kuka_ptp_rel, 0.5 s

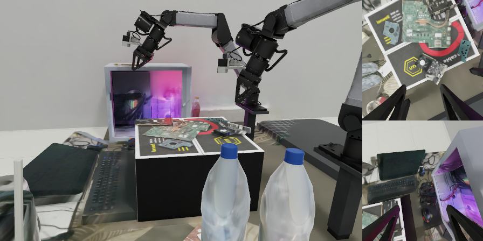R joints -1 126 128 -58 8 8, 554 -338 421, 55 -13 -82, -21 -98 1, 91. L joints -56 86 66 -48 -10 -28, 222 50 352, 36 -18 -91, -44 -90 1, 68. Camera 543 806 507, -16 -94 -29, -99 16 1

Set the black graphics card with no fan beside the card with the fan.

R: PTP_REL {A1 5.45, A2 1.81, A3 -3.09, A4 0.28, A5 0.94, A6 3.30}
R: GRIP(91.7)
L: PTP_REL {A1 7.20, A2 -9.85, A3 -3.61, A4 -5.95, A5 0.92, A6 2.21}
L: GRIP(68.9)
